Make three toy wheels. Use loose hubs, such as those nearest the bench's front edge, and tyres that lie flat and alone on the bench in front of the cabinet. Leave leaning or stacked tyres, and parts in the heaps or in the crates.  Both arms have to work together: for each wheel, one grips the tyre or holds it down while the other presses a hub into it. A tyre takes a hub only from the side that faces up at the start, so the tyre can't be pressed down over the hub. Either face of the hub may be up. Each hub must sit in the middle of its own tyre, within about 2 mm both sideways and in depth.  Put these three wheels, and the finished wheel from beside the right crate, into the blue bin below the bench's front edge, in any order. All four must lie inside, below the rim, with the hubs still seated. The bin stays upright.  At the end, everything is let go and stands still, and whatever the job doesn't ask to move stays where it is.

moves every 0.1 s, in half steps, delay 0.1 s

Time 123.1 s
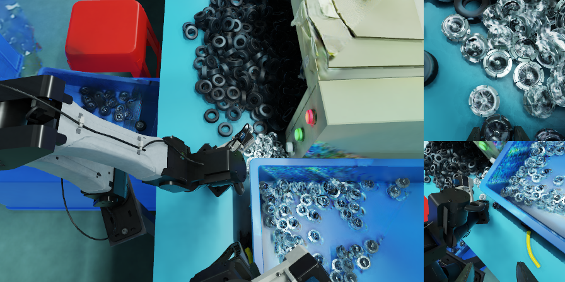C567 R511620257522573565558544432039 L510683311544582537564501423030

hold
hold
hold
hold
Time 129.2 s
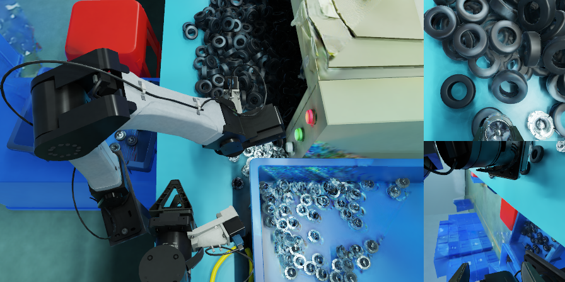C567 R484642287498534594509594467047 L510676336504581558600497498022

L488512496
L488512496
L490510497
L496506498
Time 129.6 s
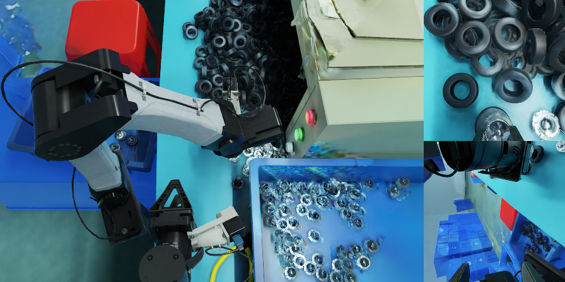C567 R484642287498534594509594467047 L509678335502581558600499497022

L499502498
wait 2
L499502498
L498504497498502501490
L496506498
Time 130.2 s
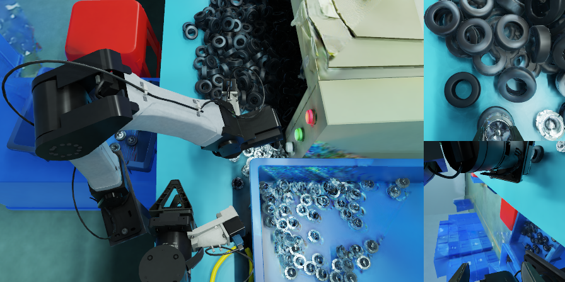C567 R484642287498534594509594467047 L508678335502581558600500497022

L498506497498500504490
L499508498
L499508498
L499506498497500502490
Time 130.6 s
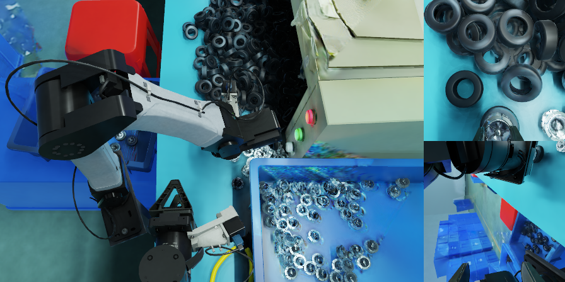C567 R484642287498534594509594467047 L508680335501582558600502497022

L499506498
L499506498
L499504498
L499504498
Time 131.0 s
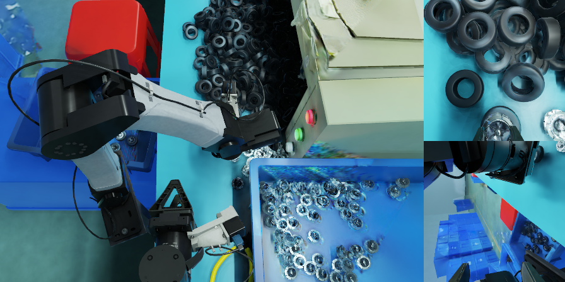C567 R484642287498534594509594467047 L508680335500582557600502496022

L499504498
L499504498
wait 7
L502498499
L503494498
L504494499499500498490
L509494499
L509494499
L509494499499500496490
L510494497
L508494497
L508496497
L508494497
L508494497
L508496497
L508494497
L506496498
L507494500
L507494500
L507494500
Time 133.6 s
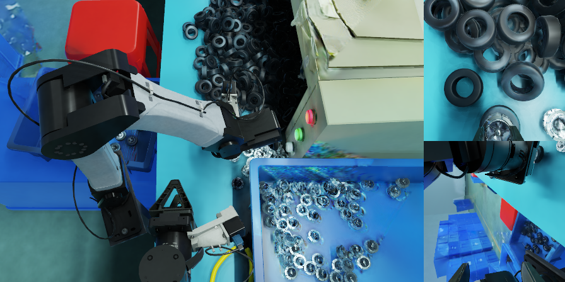C567 R484642287498534594509594467047 L508680335501583556600502496022

L506492501
L505492504
L503492505
L503494505
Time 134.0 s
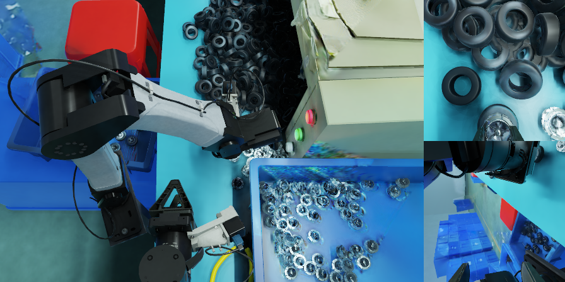C567 R484642287498534594509594467047 L508680334501583556600501496022

L501494504
L501494504
L501494504
L501494504
L500496503
L500496503
L498498501
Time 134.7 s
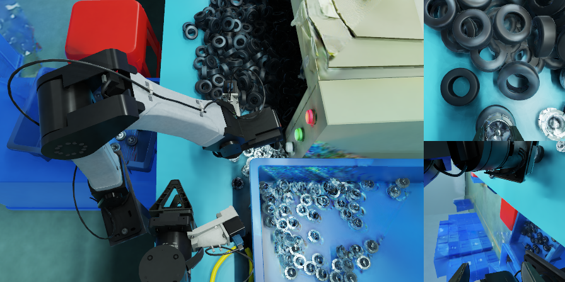C567 R484642287498534594509594467047 L509680335501583556600501497022

hold
hold
hold
hold
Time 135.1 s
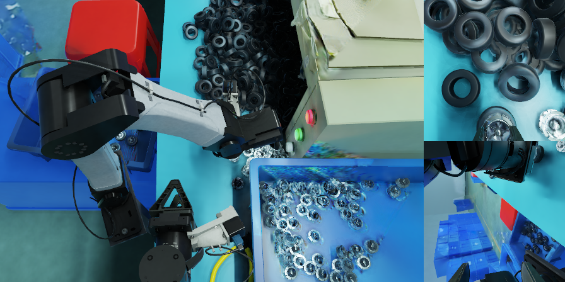C567 R484642287498534594509594467047 L509680335501582557600501497022

L498500501
L497502502
L497504500
L496504498500500503490
L496506498
L494506499
L497506500
L496506501
L494506499
L496506498
L496506498
L497506500
L496506501
L496506498
L496506498
L496506498
L496506501
L497504500
L497504500
L497502500
hold
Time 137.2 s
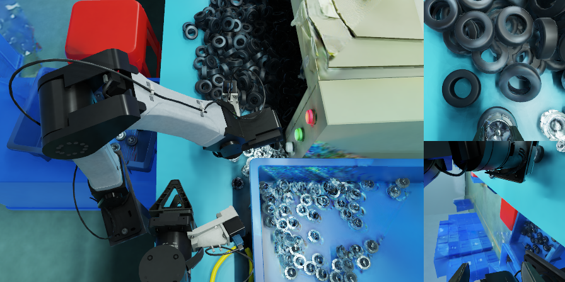C567 R484642287498534594509594467047 L508680335501582557600501497022

hold
L496504498500502503490
L496506498
L497506500
L497504500
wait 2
L499504498500500503532
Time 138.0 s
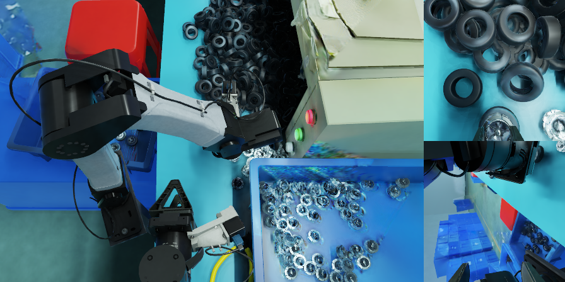C567 R484642287498534594509594467047 L508680335500582557600502497022

L499504498498500501532
L500502500498500501518
hold
hold
